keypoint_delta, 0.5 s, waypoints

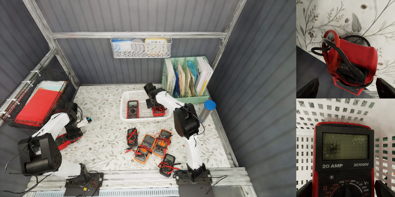R 66 790 588, 17 89 43, 97 -22 7, 87. L -487 790 364, -40 92 2, 58 27 -77, 87. Camera 873, 0 78 63, 100 0 0

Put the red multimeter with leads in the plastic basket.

R502534495536488508458507503 L494528497499501502506502507
